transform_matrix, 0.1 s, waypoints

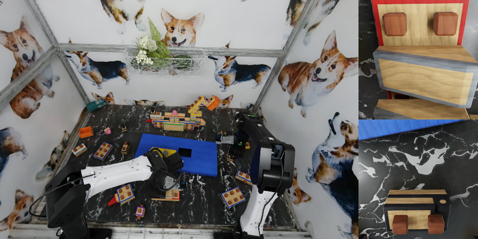R 385 -347 61, 0 0 -100, 96 -29 0, 85. L 182 25 65, 0 1 -100, -100 1 0, 63. Camera -49 -51 803, 65 0 -76, 2 -100 2
right matrix: 0.291 0.957 -0.001 0.385 0.957 -0.291 0.003 -0.347 0.002 -0.002 -1.000 0.061; gripper: 0.085
left matrix: -0.015 -1.000 0.001 0.182 -1.000 0.015 0.009 0.025 -0.009 -0.001 -1.000 0.065; gripper: 0.063

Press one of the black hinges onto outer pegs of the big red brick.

right matrix: 0.288 0.958 0.001 0.386 0.958 -0.288 -0.002 -0.347 -0.002 0.002 -1.000 0.035; gripper: 0.086
left matrix: -0.014 -1.000 0.000 0.181 -1.000 0.014 0.010 0.022 -0.010 0.000 -1.000 0.061; gripper: 0.023
